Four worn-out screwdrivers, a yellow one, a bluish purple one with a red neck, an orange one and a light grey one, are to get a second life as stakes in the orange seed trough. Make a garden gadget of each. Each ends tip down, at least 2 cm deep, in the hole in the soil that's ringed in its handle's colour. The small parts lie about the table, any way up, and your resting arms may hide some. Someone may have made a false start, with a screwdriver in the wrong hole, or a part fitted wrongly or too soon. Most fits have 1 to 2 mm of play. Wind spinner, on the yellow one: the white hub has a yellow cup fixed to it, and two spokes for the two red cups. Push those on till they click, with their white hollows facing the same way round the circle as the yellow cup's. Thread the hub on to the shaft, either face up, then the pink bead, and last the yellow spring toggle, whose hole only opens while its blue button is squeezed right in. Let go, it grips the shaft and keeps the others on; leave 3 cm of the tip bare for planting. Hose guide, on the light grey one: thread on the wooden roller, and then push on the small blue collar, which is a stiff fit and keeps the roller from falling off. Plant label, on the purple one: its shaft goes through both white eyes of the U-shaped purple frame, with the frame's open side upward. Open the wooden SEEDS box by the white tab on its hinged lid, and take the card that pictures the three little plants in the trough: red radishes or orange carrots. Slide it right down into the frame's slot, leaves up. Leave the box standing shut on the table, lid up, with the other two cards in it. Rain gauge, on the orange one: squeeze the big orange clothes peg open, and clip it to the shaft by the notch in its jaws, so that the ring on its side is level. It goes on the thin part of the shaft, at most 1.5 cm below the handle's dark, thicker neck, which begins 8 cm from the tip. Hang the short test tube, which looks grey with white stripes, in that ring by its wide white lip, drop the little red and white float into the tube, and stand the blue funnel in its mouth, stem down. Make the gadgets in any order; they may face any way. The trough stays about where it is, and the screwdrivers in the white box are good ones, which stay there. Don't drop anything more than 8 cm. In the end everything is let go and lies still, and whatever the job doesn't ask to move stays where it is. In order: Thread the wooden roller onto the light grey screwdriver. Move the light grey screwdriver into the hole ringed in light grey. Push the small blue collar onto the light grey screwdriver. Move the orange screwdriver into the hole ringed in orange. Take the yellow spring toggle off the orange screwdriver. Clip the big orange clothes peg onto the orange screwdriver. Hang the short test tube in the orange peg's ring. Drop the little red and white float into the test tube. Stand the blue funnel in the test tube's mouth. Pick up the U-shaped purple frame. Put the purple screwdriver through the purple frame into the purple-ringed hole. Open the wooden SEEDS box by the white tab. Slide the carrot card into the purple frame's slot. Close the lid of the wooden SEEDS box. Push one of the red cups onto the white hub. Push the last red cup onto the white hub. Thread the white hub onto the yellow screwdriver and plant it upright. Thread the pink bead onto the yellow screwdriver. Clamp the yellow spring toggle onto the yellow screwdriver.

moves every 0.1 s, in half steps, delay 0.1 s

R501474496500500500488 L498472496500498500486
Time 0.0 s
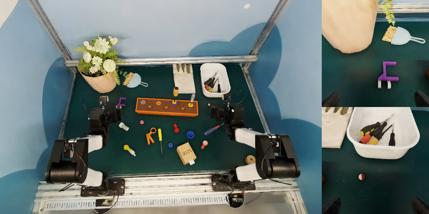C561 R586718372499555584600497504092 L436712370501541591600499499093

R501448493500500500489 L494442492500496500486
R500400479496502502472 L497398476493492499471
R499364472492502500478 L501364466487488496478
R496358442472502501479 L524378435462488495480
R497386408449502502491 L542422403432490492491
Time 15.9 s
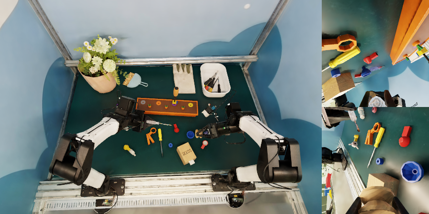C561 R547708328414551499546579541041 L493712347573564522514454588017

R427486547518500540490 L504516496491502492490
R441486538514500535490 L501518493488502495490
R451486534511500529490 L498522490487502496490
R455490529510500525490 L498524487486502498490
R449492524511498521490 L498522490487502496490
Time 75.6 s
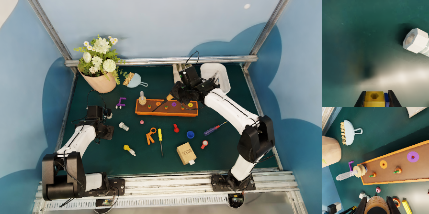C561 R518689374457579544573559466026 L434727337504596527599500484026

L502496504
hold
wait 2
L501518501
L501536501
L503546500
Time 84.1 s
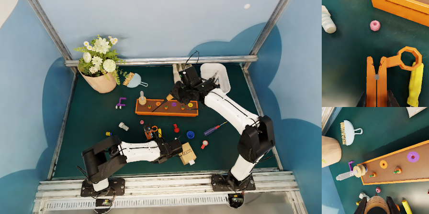C561 R518689374457579544573559466026 L490726328473573563592501539022

L506482500
L508482500
L510482501501500493490
L510484501501500493490
L507488501
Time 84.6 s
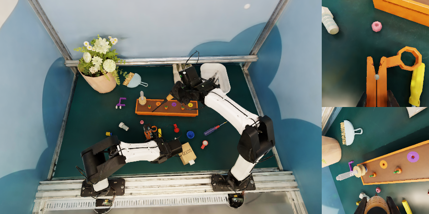C561 R518689374457579544573559466026 L489725328473573563592501539022

L504496498
hold
hold
hold
hold
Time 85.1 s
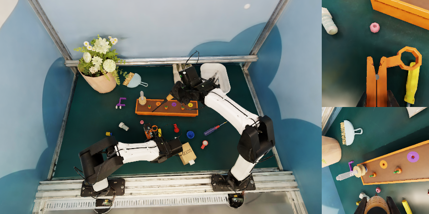C561 R518689374457579544573559466026 L490724328475574563592499539022

R495504463467508521490 L495494479501496484490
R491508427434516546490 L489488458501494469490
R514522389401526559490 L481466426504494445490
R546532366380532561490 L484450407506494427490
R568532354370536563490 L512430400508502410490
R569522349369538564490 L539418400508508402490
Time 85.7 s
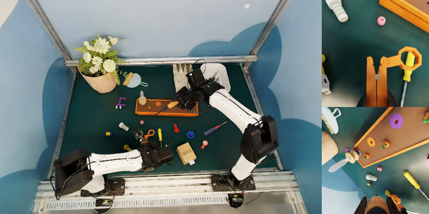C561 R521695362441579517551553433026 L486716316495576565588473538022

R564522352374538564490 L583422424505512402490
R561522358378536563490 L615428445502512405490
R553520376392534553490 L643438479501508412490
R546516390403532547490 L661438495502508415490
R530504414424524536490 L663440508502508421490
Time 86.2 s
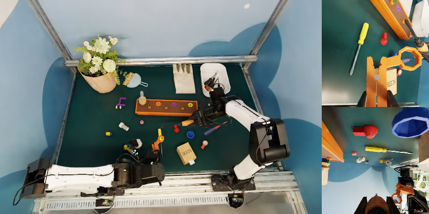C561 R538707339419557487517503402026 L501701304541563566562428530022

R519500431439520528490 L658440514501510428490
R508492453457512520490 L620448525503508443490
R500490465467506516490 L585452537503508455490
R497488473474504511490 L553458546504504466490
R497488476476504511490 L534470549504504474490
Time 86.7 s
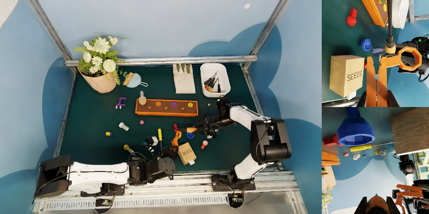C561 R542709332412545484509483402026 L521697308559548565540413529022

R499488477478504510490 L522484544505502483490
R499490477478502510490 L517490537505502486490
R499492477480502507490 L517494520505504488490
R499496480483502504490 L516496509504504490490
R499496486490500502490 L514500502504504493490
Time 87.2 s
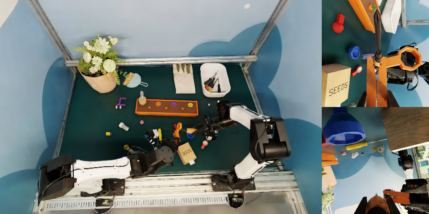C561 R541708330410541482509476403026 L522695316561544566533410529022

R500496494 L513502501503504494490
L511502502503504494490
L511502502503504494490
R500500503 L510502501
R500500506 L507496501
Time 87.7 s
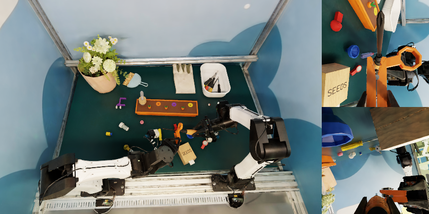C561 R541707328410539480509472404026 L523695316562543566533410528022

R500500506 L506492503
R500500506 L504492501
R500500506
R500500503
hold
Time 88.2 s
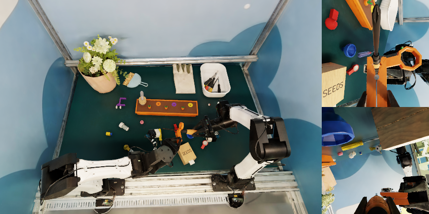C561 R541707328410539480509473404026 L524694316564541566530409527022

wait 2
L497504506
L495504512500502503490
L494506516
L497506516
L498506514
L499504516500500500490
